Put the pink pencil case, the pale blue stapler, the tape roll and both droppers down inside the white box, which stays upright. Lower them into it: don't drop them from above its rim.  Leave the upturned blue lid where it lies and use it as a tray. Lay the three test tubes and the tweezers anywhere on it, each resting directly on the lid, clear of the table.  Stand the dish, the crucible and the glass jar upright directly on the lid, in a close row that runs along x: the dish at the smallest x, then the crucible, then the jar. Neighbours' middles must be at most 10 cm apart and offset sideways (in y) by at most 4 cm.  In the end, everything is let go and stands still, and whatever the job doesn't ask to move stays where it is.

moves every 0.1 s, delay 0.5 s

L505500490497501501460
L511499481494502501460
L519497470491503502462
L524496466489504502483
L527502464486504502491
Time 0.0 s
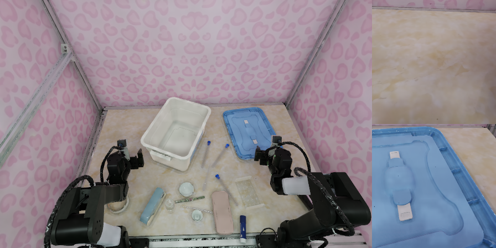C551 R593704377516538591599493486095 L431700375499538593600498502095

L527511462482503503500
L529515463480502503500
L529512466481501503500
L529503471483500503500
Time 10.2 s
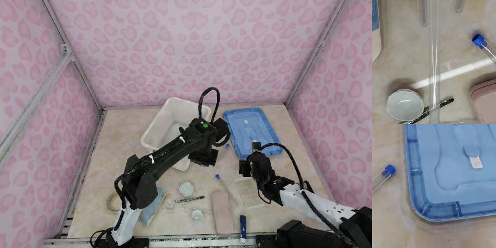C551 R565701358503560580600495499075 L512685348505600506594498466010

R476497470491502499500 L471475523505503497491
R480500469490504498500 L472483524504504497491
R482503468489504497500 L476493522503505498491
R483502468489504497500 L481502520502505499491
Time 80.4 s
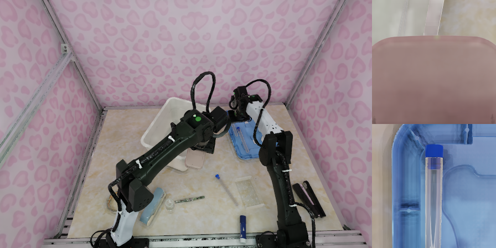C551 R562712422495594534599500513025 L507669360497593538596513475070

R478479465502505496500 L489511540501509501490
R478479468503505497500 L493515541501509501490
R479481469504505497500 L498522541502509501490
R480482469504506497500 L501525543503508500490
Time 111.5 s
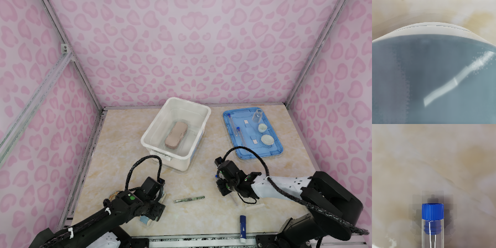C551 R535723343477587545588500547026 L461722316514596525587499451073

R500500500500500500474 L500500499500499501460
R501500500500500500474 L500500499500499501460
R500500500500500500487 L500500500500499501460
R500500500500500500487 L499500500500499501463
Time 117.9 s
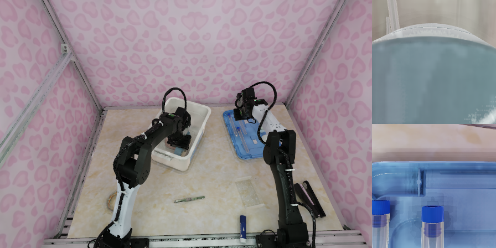C551 R571717437494586551599499514014 L493714384523597509590482461038

R499504501 L505499503501502496490
R500504501 L504498504501501496490
R500502501 L502498504501501497490
L501499502
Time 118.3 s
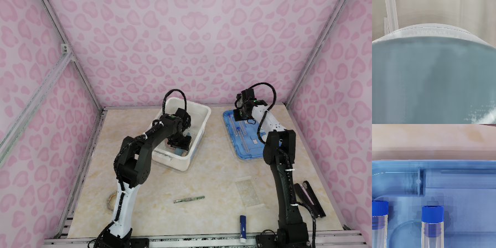C551 R571718437494586551599499514014 L493715384523597509590482461038

R500497501
R500497501
R500497501
R500497501
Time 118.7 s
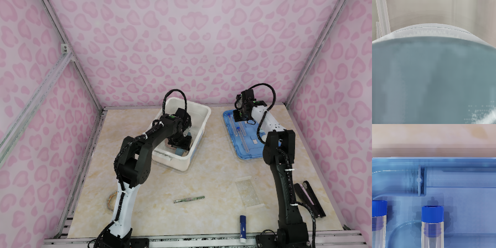C551 R571720437493586550599499515014 L495715384526596508589479460038

R500497501
R500497501
R500497501
R500497501
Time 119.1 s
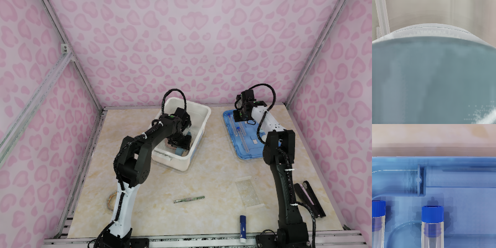C551 R571720437493586550599499515014 L495715385527596509589479459038

R500497501500501500514 L500500500500500501517
R500497501501501500512 L500500500500500501517
R500499500500501500510 L500500500500500501516
R500503497
R500503497
R500503497
R499487495 L497488500
R498471493499499500500 L495475499
R490458483498495499500 L491463497
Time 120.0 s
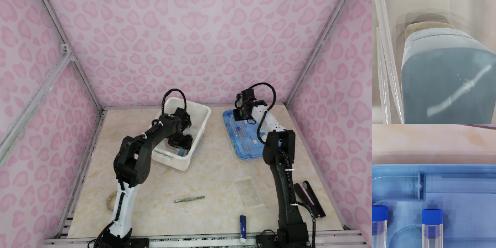C551 R571719438493586551599499515026 L495715385527596509589479459054

R484448476499491498500 L488456494
R480449469498489497500 L480451490501500501500
R474448466499486496500 L475445487
R475454473500487497500 L477448488504500501500
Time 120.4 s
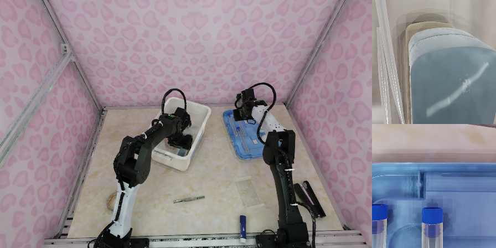C551 R571718437493587550599499515026 L495713385527596509589479459054

R476464471499487497500 L476448486505501501500
R478472469498487497500 L474452484505502502500
R482478469497489497500 L476460484503502502500
R478473468498487497500 L472462481503501503500
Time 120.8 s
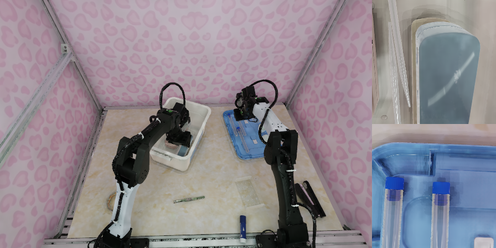C551 R568710430492589546598498521026 L491705384526596507589479460054

R474469466499485497500 L469464479503501504500
R479471472500488498500 L476472481502501503500
R477471469499487498500 L475472479502502503500
R477473466499486497500 L473474477502502503500
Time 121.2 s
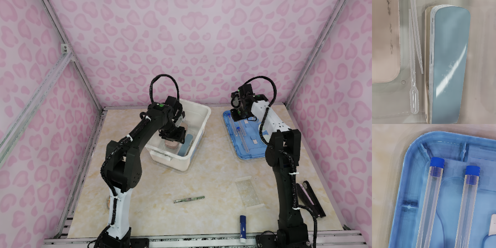C551 R562705423491591541595495532026 L485692381526596511589481458054

R475476458497484496500 L470475474501502504500
R471476453497482496500 L468473473502501504500
R471475454498482496500 L468474472502501504500
R473476454498482496500 L469478470502502504500
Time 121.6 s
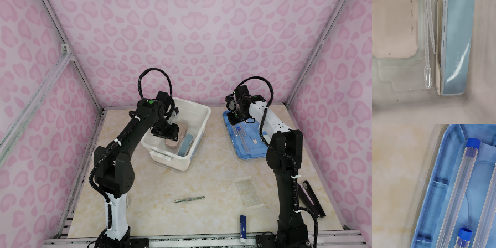C551 R556702416489592539591494542026 L479683378525596515589483457054

R475478454498483496500 L468485468501502504500
R476480454498483496500 L468490467500502504500
R476482453497483495500 L468496466499501503500
R477483453497483495500 L469499466499501503500
